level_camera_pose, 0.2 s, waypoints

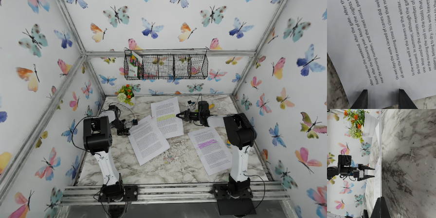R 105 768 570, -92 30 26, 35 92 16, 1. L -247 854 491, 33 94 11, 22 3 -97, 40. Camera 873, 0 77 63, 100 0 0
R526692393408530526535592516001 L438714373533594511522503403040

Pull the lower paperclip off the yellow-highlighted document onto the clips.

R527693394410532529537592514000 L437716371530595507523500403040
